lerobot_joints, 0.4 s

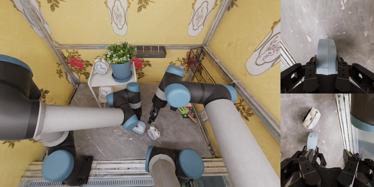R joints -188 -122 125 -75 -74 -262, 211 -131 264, -26 31 -91, -90 27 34, 65. L joints -242 -81 122 -126 -108 -125, 256 -54 101, -32 -7 -94, 86 -45 -26, 37. Camera -65 -63 799, 65 -2 -76, -2 -100 1
{"right_j1.pos": -188.1, "right_j2.pos": -122.5, "right_j3.pos": 125.1, "right_j4.pos": -74.6, "right_j5.pos": -74.3, "right_j6.pos": -261.7, "right_grip.pos": 76, "left_j1.pos": -241.8, "left_j2.pos": -81.5, "left_j3.pos": 122.5, "left_j4.pos": -125.6, "left_j5.pos": -108.2, "left_j6.pos": -125.1, "left_grip.pos": 44}

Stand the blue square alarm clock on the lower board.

{"right_j1.pos": -188.1, "right_j2.pos": -122.5, "right_j3.pos": 125.1, "right_j4.pos": -74.6, "right_j5.pos": -74.3, "right_j6.pos": -261.7, "right_grip.pos": 76, "left_j1.pos": -239.7, "left_j2.pos": -87.8, "left_j3.pos": 124.3, "left_j4.pos": -123.9, "left_j5.pos": -110.3, "left_j6.pos": -128.5, "left_grip.pos": 0}
